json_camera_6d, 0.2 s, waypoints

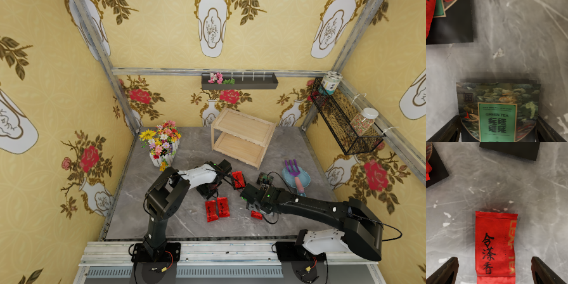R 218 298 830, 11 33 94, 96 21 -18, 74. L -30 247 924, -18 47 86, 72 -53 45, 76. Camera 883, 0 -64 -77
{"right": {"position": [0.218, 0.298, 0.830], "rotation": [0.253, -0.923, 0.291, 0.962, 0.207, -0.180], "gripper": 0.074}, "left": {"position": [-0.030, 0.247, 0.924], "rotation": [-0.672, -0.700, 0.242, 0.717, -0.534, 0.448], "gripper": 0.076}}

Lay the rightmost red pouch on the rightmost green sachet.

{"right": {"position": [0.216, 0.314, 0.842], "rotation": [0.254, -0.922, 0.294, 0.962, 0.209, -0.174], "gripper": 0.075}, "left": {"position": [-0.032, 0.248, 0.923], "rotation": [-0.670, -0.701, 0.243, 0.719, -0.532, 0.447], "gripper": 0.068}}
